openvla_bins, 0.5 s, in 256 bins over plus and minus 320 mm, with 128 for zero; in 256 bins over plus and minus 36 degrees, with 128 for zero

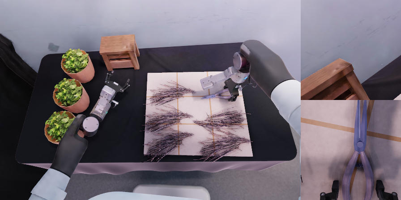R 355 -33 902, 9 41 91, -16 -89 42, 58. L -137 -99 890, 38 -80 47, 87 48 11, 70. Camera 866, -10 -41 -91

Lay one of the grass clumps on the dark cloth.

127 124 119 128 128 128 220 128 128 128 128 128 128 255
